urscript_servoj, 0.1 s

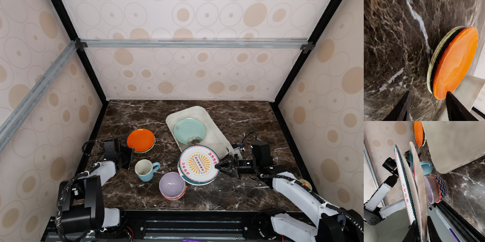R joints 16 63 29 -10 -61 54, 207 -101 158, 13 93 -33, -11 -32 -94, 12. L joints 9 79 30 -2 16 -72, 329 308 48, 64 -18 -74, 72 -19 67, 46. Camera -125 52 874, 63 0 -77, 1 -100 0
servoj([0.2761, 1.0972, 0.5145, -0.1787, -1.0573, 0.9459]) # right
rq_move(222) # right
servoj([0.1603, 1.3803, 0.5304, -0.0332, 0.2762, -1.2520]) # left
rq_move(129) # left

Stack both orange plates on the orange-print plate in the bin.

servoj([0.3100, 1.1008, 0.5020, 0.1164, -0.8620, 1.0842]) # right
rq_move(255) # right
servoj([0.1506, 1.4181, 0.5285, 0.0606, 0.2707, -1.2577]) # left
rq_move(128) # left
